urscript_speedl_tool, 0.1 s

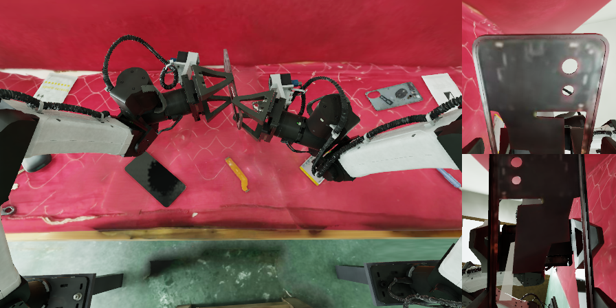R 20 415 290, -94 -3 35, 3 99 17, 77. L -4 404 334, 96 -4 29, 1 -98 -19, 93. Camera 554, 1 91 41, 100 -1 0

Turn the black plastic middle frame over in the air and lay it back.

speedl(in_tool([-0.008, 0.014, -0.009, -0.03, 0.00, 0.03]), a=5) # right
rq_move(75) # right
speedl(in_tool([-0.007, 0.004, -0.027, -0.02, -0.02, 0.01]), a=5) # left
rq_move(1) # left
